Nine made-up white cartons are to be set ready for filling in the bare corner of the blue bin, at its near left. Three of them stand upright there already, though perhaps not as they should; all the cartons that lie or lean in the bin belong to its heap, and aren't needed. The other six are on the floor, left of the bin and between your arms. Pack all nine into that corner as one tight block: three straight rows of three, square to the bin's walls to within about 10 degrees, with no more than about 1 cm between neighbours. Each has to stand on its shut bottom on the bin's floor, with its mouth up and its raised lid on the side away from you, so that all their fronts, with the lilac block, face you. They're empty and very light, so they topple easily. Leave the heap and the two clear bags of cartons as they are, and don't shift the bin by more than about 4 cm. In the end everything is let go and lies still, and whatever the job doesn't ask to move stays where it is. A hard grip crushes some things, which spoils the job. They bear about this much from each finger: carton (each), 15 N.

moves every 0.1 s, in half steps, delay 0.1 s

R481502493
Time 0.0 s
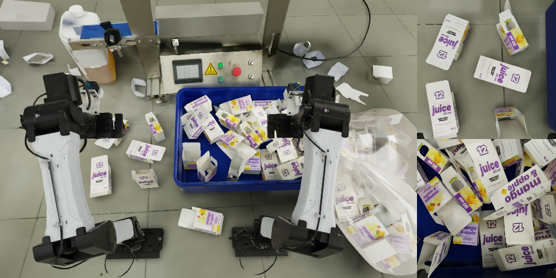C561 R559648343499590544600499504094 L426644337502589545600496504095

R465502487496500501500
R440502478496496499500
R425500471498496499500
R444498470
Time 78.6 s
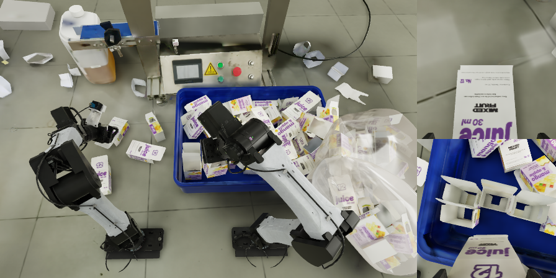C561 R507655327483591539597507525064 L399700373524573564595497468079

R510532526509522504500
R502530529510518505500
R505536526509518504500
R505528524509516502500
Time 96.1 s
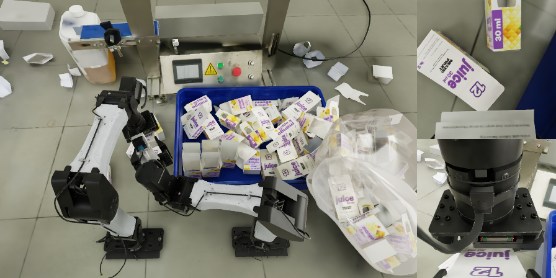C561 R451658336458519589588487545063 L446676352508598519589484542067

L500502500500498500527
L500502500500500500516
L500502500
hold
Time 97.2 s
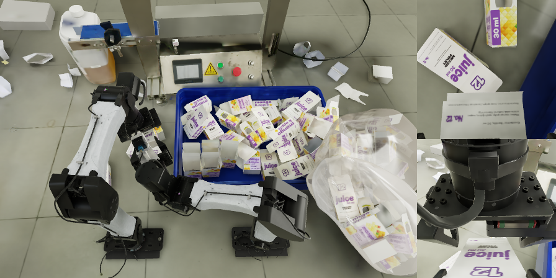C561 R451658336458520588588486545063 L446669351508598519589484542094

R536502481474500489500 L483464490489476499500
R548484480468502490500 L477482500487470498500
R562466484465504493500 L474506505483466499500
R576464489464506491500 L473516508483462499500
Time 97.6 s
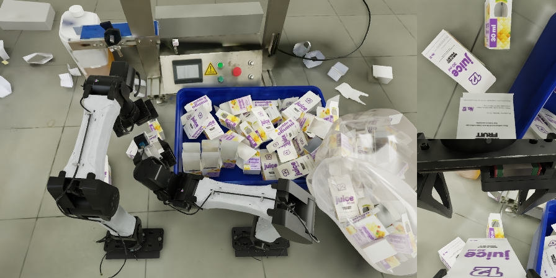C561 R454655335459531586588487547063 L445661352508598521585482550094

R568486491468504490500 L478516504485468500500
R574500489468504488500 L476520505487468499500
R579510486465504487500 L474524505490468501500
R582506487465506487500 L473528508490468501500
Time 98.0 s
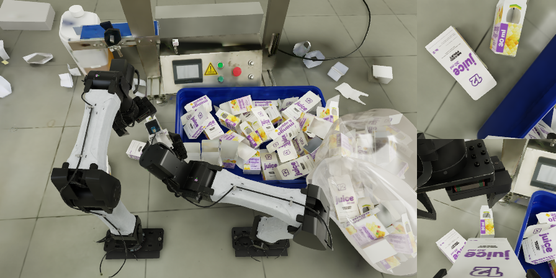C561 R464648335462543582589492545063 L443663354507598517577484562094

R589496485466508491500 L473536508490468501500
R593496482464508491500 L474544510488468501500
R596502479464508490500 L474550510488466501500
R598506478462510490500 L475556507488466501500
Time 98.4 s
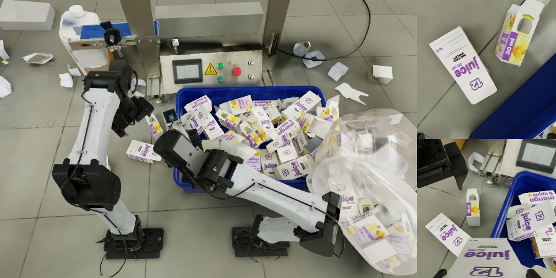C561 R477644335467555577591496542063 L441666356506599515567484572094

R597510474462510490500 L474560505488466501500
R595512475464510490500 L474558503488466501500
R594512473464512490500 L472560504488466501500
R596512473464512491500 L473564501486466502500
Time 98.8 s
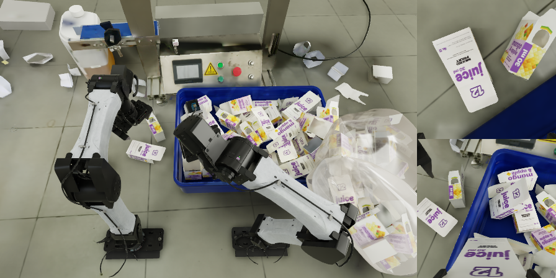C561 R492642334474567569593499536063 L439673357506599512556487582094

R586512473467512493500 L475562499487470504500
R587516471467512493500 L476566496486470502500
R581516471468512490500 L475564493486472502500
R571518471471510492500 L477558492486474502500
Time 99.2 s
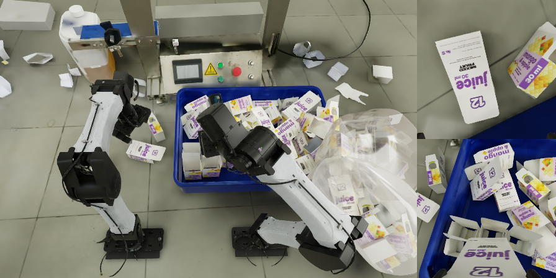C561 R506641333481577562596502527063 L437680357505600509545490589094

R558518471473508491500 L479554491488476503500
R549522474475506493500 L481548491488480503500
R543520477479504491500 L480544489488482503500
R536520481481504493500 L480540489488484503500
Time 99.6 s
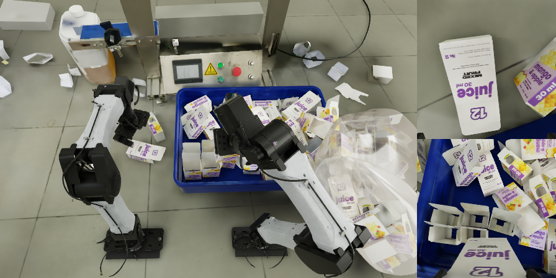C561 R516641331487583554598503519063 L436686357505600506536493593094

R524516483484502494500 L482536488488486503500
R519514486486500496500 L484534486488488503500
R518514489488502495500 L485532485488490503500
R521516492488502495500 L484532482487490504500
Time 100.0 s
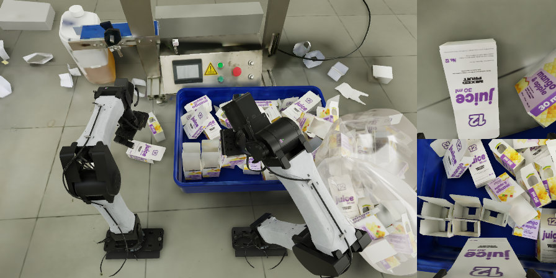C561 R520642330489586550599502517063 L435688357505600506532493595094

R519516493488502495500 L484534482487490504500
R519514493488504495500 L482534482487490504500
R512512492490502495500 L484530482487492504500
R507512494491500496500 L485526484488494503500
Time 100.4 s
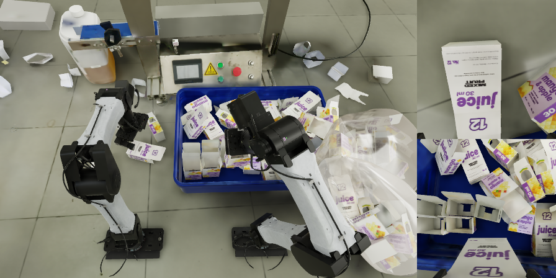C561 R523643330492587548599502514063 L435690357505600504529494595094

R503512495491498496500 L487522485488494503500
R503512495493498498500 L487522483488494503500
R501512496493498498500 L487520483488494503500
R501512496493500498500 L487520483488496503500
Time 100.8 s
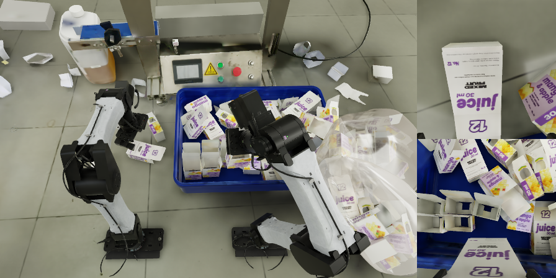C561 R524643329492588547599502514063 L435691357504600504528495596094

R501512496495500497500 L490518486490496503500
R501510498 L493512490494498502500
R501508498 L496504495
R499508498
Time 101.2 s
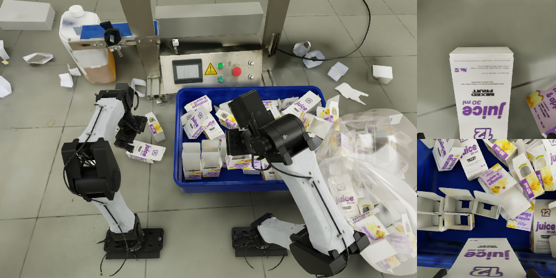C561 R524643329492588546599502514063 L433694355503600501527499596094

R499508498
R500506500
hold
hold
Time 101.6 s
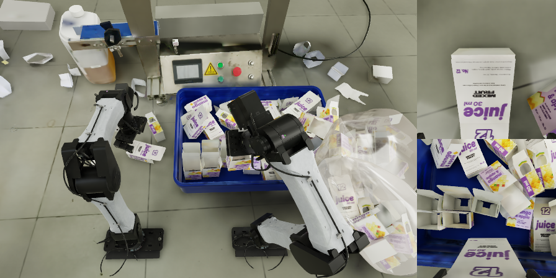C561 R524644329493589545599501514063 L433694355503600500527499596094

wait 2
R494520516494498500500 L502518506502500501500
R490544530488496501500 L503538510506500500500
R487568533492498502500 L504566505
R485578529 L505580503504498501500
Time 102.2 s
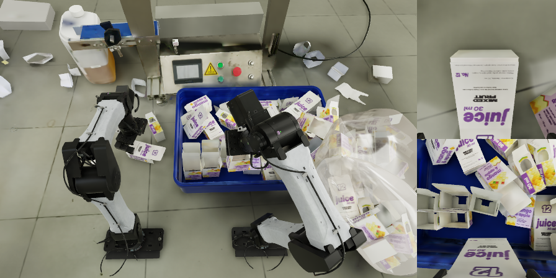C561 R524649330494591541599500513063 L433697354503600500527499596094

R487550518508496506500 L505560511
R491538513510498507500 L506552515506500500500
R494540508510498507500 L506550513504500501500
R495546489505502505500 L507540509
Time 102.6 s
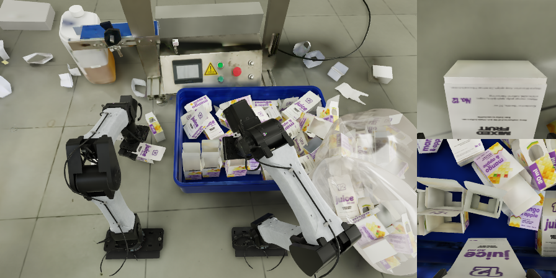C561 R524662331495593537599500513063 L433707353503600499526500597094

R496538478505504503500 L506526507
R473518487508508506500 L505510511
R455508496510510505500 L505504509
R433506505508510506500 L505504505
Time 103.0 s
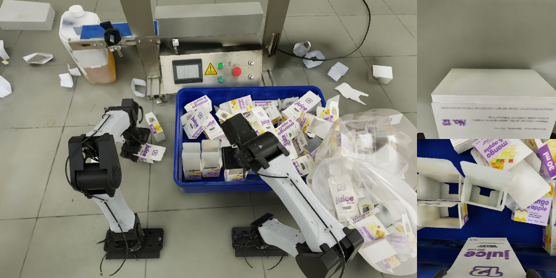C561 R523670328495593537599500513063 L433711353503600500525500597094

R423508505505510503500 L505504505
R425506507505510503500 L505504503
R423498507505510505500 L502504501
R419488508508508506500 L504504499
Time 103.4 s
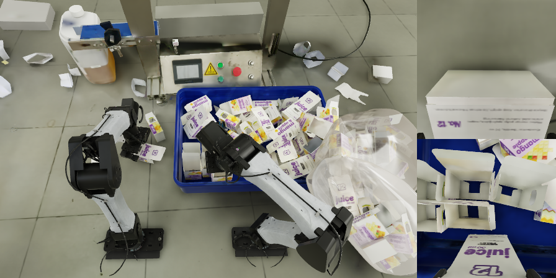C561 R510673326496593536599499513063 L433711354503600501525499597094

R417484509508506506500
R430494512509506508500
R446504513509508508500
R450516514509510508500
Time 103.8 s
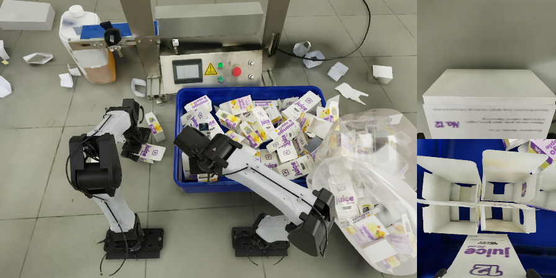C561 R498675326495593536599501513063 L434711354503600500525499597094

R448524513508510506500
R455526511505510505500
R467528509505508503500
R476526509505508503500
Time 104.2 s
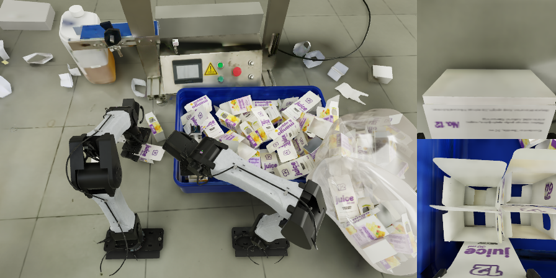C561 R491679326493593537599503510063 L434711354503600500525499597094

R479524508504506501500
R484522509504504499500
R486518508
R490516509
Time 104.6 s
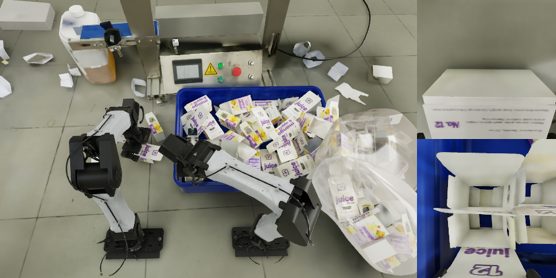C561 R488683327493593537600504508063 L434711354503600500525499597094

R493516506
R497516505
R501514504
R501512504503500495500
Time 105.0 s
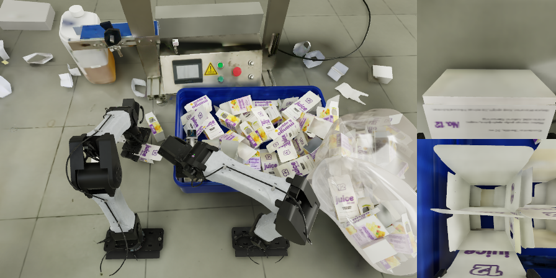C561 R488686327493593537600504508063 L434711354503600500525499597094

R501506504
R499504504
R501502504
R501502504
R501502504
R501502504
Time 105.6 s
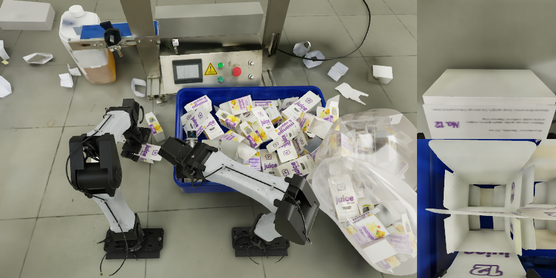C561 R488687327494593537600503508063 L434711354503600500525499597094

hold
hold
hold
hold
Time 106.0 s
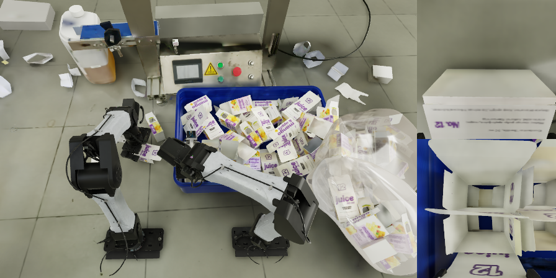C561 R488687327495593538600502508063 L434711354503600500525499597094

hold
hold
hold
hold
R500500500500500500506 L500500500500500500472
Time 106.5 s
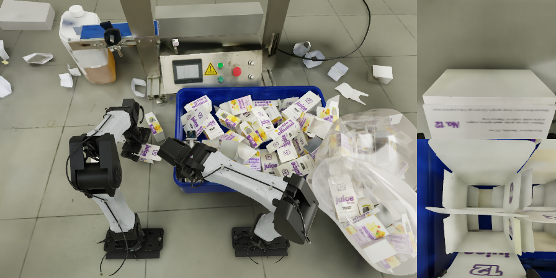C561 R488687327495592538600502508063 L434711354503600500525499597094

R500500500500500500506 L500500500500500500472
L500500500500500500484
hold
hold
